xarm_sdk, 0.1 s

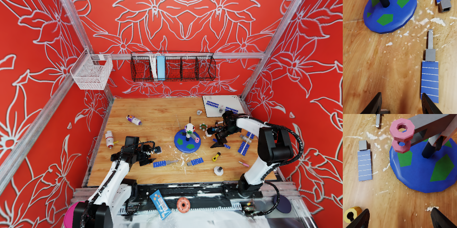R 274 -166 82, -8 65 -75, 99 14 1, 83. L 193 189 83, 37 -56 -74, -93 -24 -29, 53. Camera -148 96 863, 64 -2 -77, -3 -100 1
right.set_servo_cartesian([273.8, -166.3, 81.9, 179.1, -41.0, 98.8])
right.set_gripper_position(750)
left.set_servo_cartesian([193.2, 189.0, 82.6, -158.9, -37.6, -88.8])
left.set_gripper_position(485)

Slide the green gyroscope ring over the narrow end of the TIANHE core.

right.set_servo_cartesian([297.0, -194.5, 79.4, 181.7, -34.8, 94.6])
right.set_gripper_position(812)
left.set_servo_cartesian([201.0, 212.3, 90.5, -154.3, -28.7, -89.0])
left.set_gripper_position(492)
